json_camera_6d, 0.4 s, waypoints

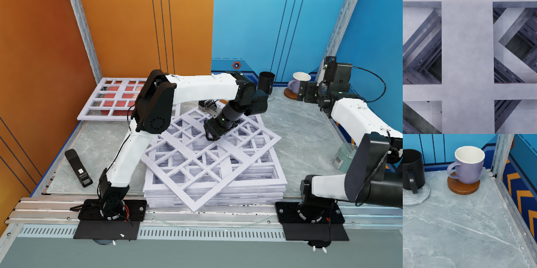R 405 -152 824, 24 -30 92, 97 14 -20, 93. L 47 -3 832, -31 43 85, 72 -48 50, 58. Camera 676, 1 -74 -67
{"right": {"position": [0.405, -0.152, 0.824], "rotation": [0.066, -0.942, -0.328, 0.969, 0.139, -0.204], "gripper": 0.093}, "left": {"position": [0.047, -0.003, 0.832], "rotation": [-0.621, -0.767, 0.161, 0.721, -0.478, 0.502], "gripper": 0.058}}

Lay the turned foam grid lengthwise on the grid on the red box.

{"right": {"position": [0.405, -0.153, 0.824], "rotation": [0.066, -0.942, -0.329, 0.969, 0.139, -0.202], "gripper": 0.093}, "left": {"position": [0.042, 0.002, 0.838], "rotation": [-0.621, -0.768, 0.156, 0.709, -0.465, 0.530], "gripper": 0.060}}
